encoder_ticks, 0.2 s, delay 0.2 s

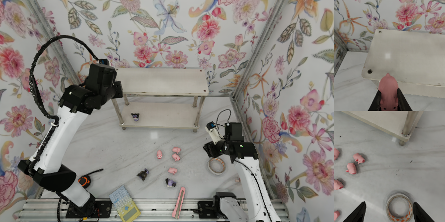R joints -2 56 53 -56 -14 -23, 245 -271 173, 51 23 -83, 42 -91 1, 66. L joints -29 96 124 -65 -26 -21, 396 171 415, 85 4 -52, 7 -100 4, 22. Camera -125 -57 876, 64 0 -77, 0 -100 0
2021,2686,2651,1414,1884,1782,66,1715,3137,3464,1313,1750,1811,22

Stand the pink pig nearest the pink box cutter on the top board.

2021,2686,2651,1414,1884,1782,66,1784,3289,3653,1261,1882,1908,17
